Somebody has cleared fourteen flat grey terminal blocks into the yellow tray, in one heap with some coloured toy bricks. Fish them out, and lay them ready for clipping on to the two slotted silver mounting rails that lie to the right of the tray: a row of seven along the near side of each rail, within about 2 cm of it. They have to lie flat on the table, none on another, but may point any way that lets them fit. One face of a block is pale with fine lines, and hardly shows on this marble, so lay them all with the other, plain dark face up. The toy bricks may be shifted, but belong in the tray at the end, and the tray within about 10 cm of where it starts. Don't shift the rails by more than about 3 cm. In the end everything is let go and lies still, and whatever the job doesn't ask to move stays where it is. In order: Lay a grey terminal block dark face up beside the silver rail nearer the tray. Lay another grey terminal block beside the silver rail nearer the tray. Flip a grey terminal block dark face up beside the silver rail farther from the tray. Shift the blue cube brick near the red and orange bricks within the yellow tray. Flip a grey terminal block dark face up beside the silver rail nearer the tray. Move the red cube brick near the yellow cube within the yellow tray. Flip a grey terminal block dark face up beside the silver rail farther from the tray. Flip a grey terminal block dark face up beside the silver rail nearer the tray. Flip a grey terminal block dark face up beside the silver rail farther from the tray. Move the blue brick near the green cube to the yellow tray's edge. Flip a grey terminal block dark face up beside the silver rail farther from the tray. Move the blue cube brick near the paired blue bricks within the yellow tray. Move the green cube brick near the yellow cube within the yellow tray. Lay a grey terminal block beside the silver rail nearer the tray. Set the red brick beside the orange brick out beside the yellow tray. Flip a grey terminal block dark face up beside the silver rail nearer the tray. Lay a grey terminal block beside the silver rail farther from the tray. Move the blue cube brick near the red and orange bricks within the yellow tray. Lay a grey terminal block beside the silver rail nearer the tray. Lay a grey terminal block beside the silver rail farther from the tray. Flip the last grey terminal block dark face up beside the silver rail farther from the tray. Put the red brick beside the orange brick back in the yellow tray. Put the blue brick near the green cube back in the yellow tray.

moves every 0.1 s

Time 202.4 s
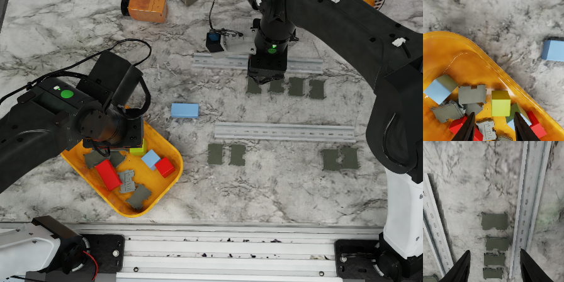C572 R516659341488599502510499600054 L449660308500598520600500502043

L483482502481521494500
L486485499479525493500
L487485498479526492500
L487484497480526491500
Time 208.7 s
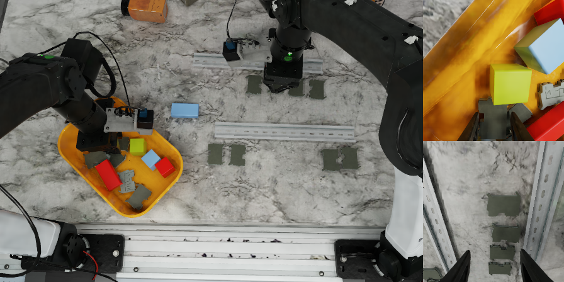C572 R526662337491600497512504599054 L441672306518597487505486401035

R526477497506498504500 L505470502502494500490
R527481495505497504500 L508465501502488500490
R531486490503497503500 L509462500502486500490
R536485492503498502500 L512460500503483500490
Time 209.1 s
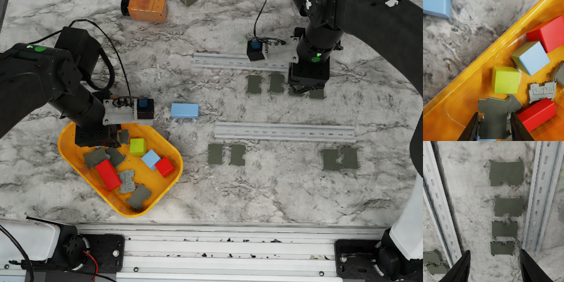C572 R537659335490599499512502599054 L443664307519598492513489401035

R536484492504498502500 L515461498502481500490
R533485491503497502500 L516464497502481500490
R535485490503497503500 L521468498502479499490
R536485490503496503500 L525473498502478499490
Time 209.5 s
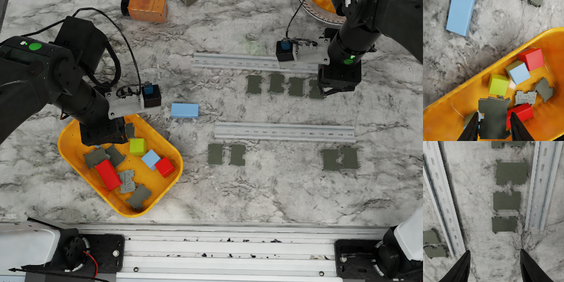C572 R549657332489599500513502599054 L450655306520598497528491404035

R534486488502496502500 L526477499502479500490
R520488492502496502500 L531482500504477500490
R506490493502496502500 L535485503505474500490
R499493494501496502500 L529488505506477500490
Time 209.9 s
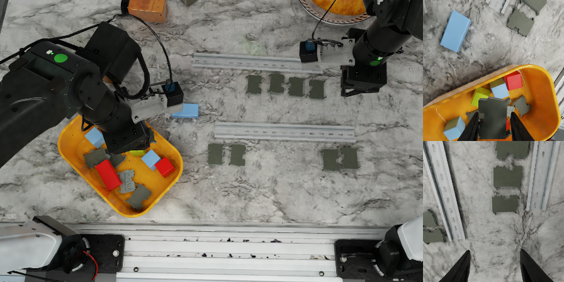C572 R557656331489599501513500599054 L461652301520598498543489410035

R497493494501497502500 L531489510508475500490
R496492495501497501500 L534489513509473499490
R497492496 L530490515509477499490
R498492496 L534491515509476499490
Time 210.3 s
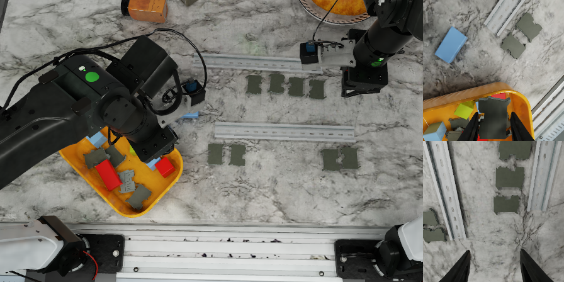C572 R557655330488599502511500599054 L471651299519598504559492419035

R498495497 L537493515509474500490
R499498497 L532493516509477500490
L536493515510476499490
L537494516510473498490
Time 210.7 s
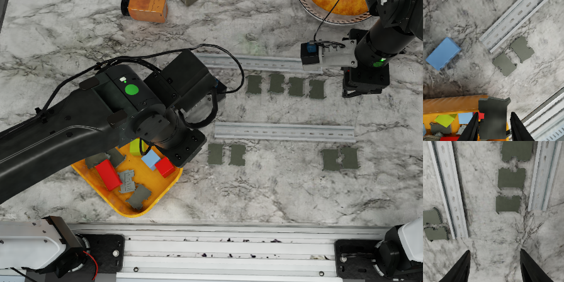C572 R557654330488599501510500599054 L482652298516598510573495431035

L532493516510476498490
L535497514510476498490
L536501515510474498490
L531500516510477498490
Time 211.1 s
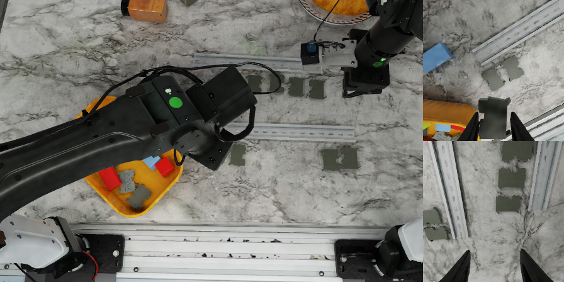C572 R557654330488599501510500599054 L493654298512598516584498446035

L534505514510477498490
L534508515511475498490
L530506516510478497490
L531511514510478497490
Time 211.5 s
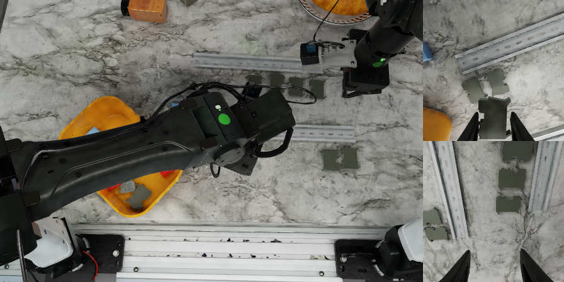C572 R557654330488599501510500599054 L502660297507598521593501462035

L530511514511476497490
L529508515511479497490
L527510514510481498490
L521508515510482498490
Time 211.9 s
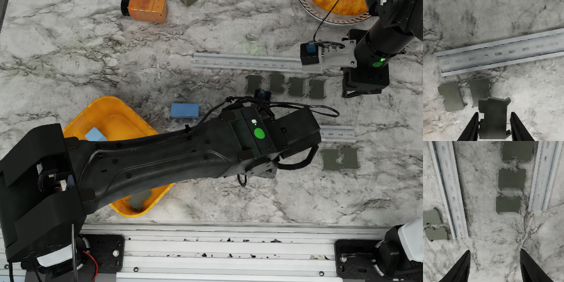C572 R557654330488599501510500600054 L510666297503597525598502479035

L519506516510484498490
L516505514509486498490
L514503514508489499490
L511500514508491499490
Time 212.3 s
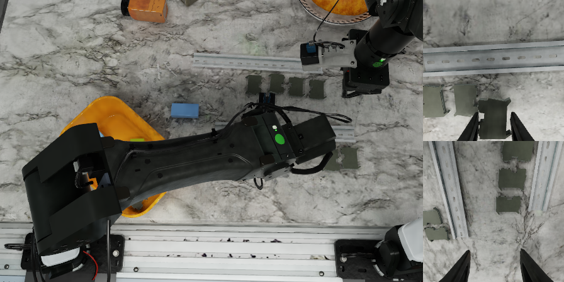C572 R557654330488599501510500600054 L515670297501596527600502491035

L507500513508494499490
L504502512507496499490
L503503512507497500490
L501506511506498501490
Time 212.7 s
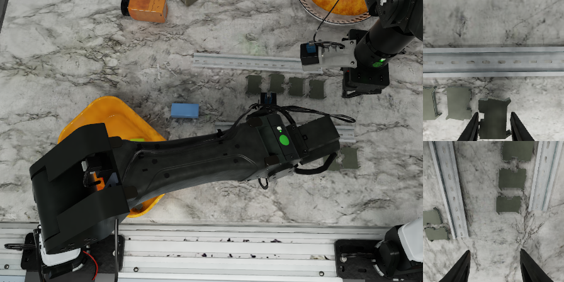C572 R557654329488599501510500600054 L517671298502596529600500494035

L499508511506498501490
L498506510506499501490
L498503510506499501490
L499500510506499502490
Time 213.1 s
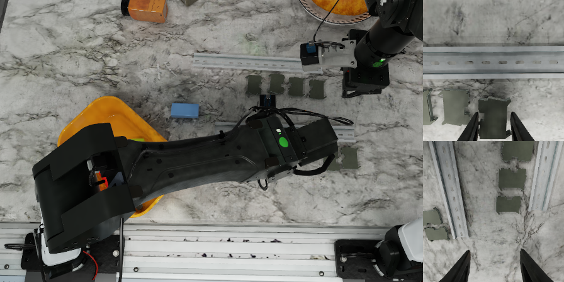C572 R557654329488599501510500600054 L516673298502596529600500494035

L499499510506499502490
L499499510506499502490
L499499510506499501490
L500499509505499501490
